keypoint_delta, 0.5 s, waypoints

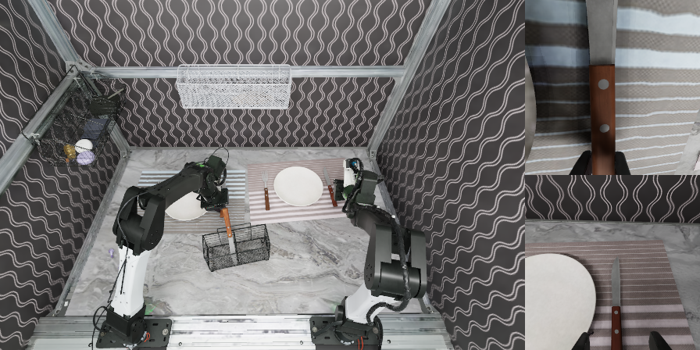R 292 759 576, -6 49 87, 100 0 7, 41. L -152 862 519, 20 98 5, 97 -21 9, 16. Camera 888, 0 78 62, 100 0 0

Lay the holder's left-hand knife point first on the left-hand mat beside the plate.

R500500500495500500504500500 L507505489472504520484497523
